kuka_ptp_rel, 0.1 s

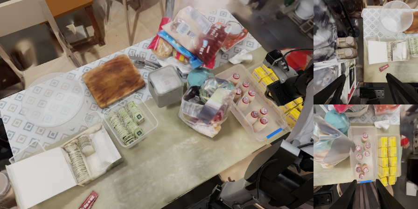R joints -64 95 95 -72 -14 -60, 202 -543 212, 36 -14 -92, -5 -99 13, 43. L joints 13 78 100 -84 6 12, 280 291 306, 47 1 -88, 1 -100 -1, 92. Camera 76 -56 828, 38 -21 -90, -48 -88 0

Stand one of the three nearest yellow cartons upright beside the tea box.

R: PTP_REL {A1 -0.62, A2 2.29, A3 1.23, A4 0.69, A5 -0.24, A6 -0.89}
R: GRIP(42.7)
